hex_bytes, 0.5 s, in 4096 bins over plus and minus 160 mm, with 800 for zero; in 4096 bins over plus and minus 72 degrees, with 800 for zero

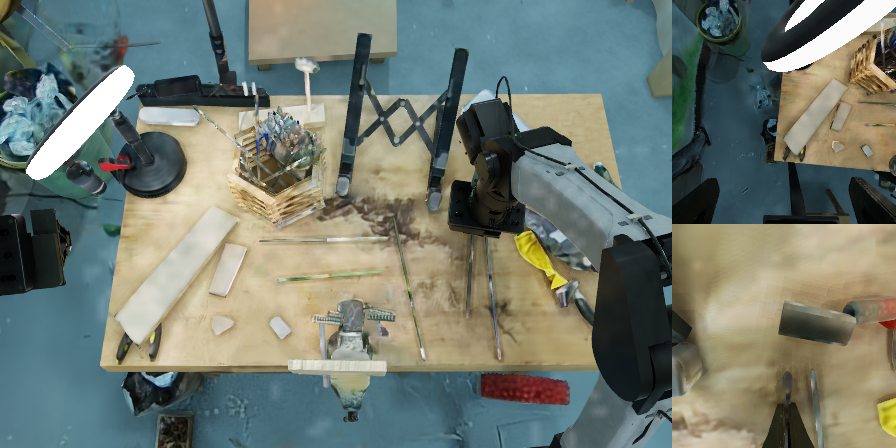R 211 797 310, 2 100 5, 99 -1 -17, 4. L -312 516 181, -4 89 45, 99 0 10, 92. Camera 816, 0 93 37, 100 0 0

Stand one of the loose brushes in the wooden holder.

8FD54745C852A4177AFFF800800800800800800000
